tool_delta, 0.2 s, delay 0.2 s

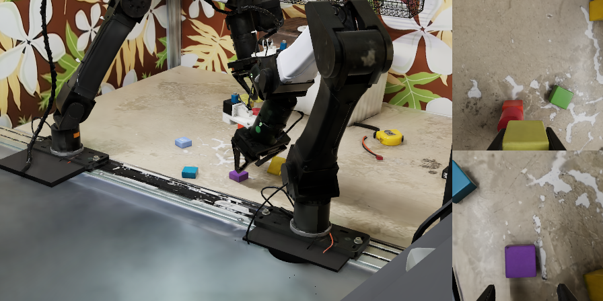R 48 551 1196, -31 89 35, 75 1 66, 53. L 76 483 1452, 24 94 -23, -59 -5 -81, 29. Camera 592, 0 40 92, 100 0 0

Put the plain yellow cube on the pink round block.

R506496509502504496501 L500485494506501500489
